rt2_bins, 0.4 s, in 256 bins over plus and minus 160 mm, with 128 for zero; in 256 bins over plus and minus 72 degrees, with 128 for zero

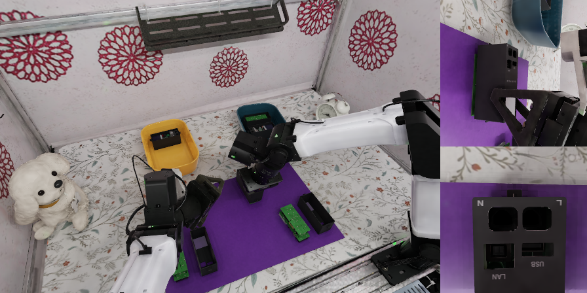R 314 -12 50, 35 1 -94, 1 -100 -1, 41. L 276 121 130, 47 -77 -43, 3 -48 88, 68. Camera -80 239 651, 67 -25 -69, -36 -93 0

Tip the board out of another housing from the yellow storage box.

0 131 130 136 130 127 128 255 128 128 128 128 128 128 65
